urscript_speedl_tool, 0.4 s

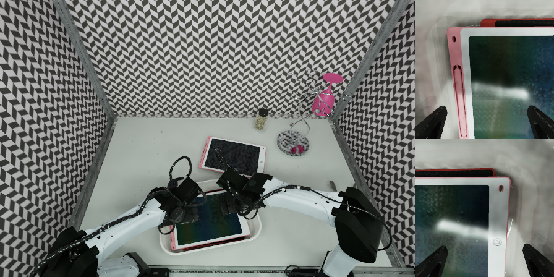R 104 815 351, -9 96 25, 98 4 20, 87. L -100 817 307, 0 97 23, 98 -4 17, 88. Camera 882, 0 77 63, 100 0 0

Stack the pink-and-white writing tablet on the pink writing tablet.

speedl(in_tool([-0.002, 0.001, 0.001, 0.00, 0.00, 0.01]), a=5) # right
rq_move(9) # right
speedl(in_tool([0.001, 0.000, -0.002, -0.02, 0.01, 0.00]), a=5) # left
rq_move(9) # left
